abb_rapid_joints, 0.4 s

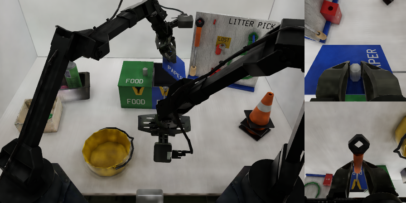R joints 62 9 43 135 -36 102, 225 -37 89, 42 -2 -91, 5 100 0, 20. L joints -30 45 -44 -23 78 64, 478 -80 202, -2 -41 -91, -100 5 1, 18. Camera -257 -6 697, 72 1 -70, 1 -100 0
T_ROB_R: MoveAbsJ [61.8,8.5,43.4,135.5,-35.8,102.3], vmax, fine, tool0;
T_ROB_R: g_MoveTo 19.9;
T_ROB_L: MoveAbsJ [-30.2,45.1,-44.2,-23.0,78.1,64.2], vmax, fine, tool0;
T_ROB_L: g_MoveTo 17.8;

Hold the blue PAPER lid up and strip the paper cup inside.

T_ROB_R: MoveAbsJ [63.1,7.6,44.3,135.8,-36.3,103.1], vmax, fine, tool0;
T_ROB_R: g_MoveTo 0.0;
T_ROB_L: g_MoveTo 11.8;
